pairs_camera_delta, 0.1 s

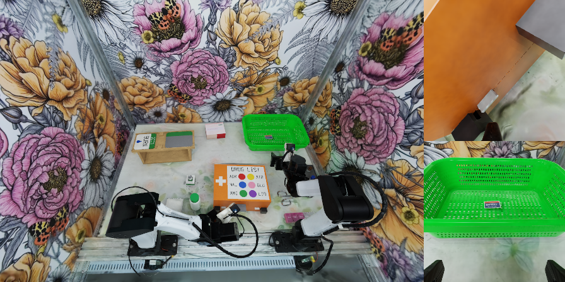R 368 72 942, 4 -52 85, 100 0 -4, 95. L 37 327 810, 24 -7 97, 62 78 -10, 0. Camera 881, 0 -65 -76

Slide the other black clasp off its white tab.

R: position x=+0 y=+0 z=+0 | L: position x=+8 y=-18 z=-43 rotation rx=+0.3 ry=-2.0 rz=-0.3
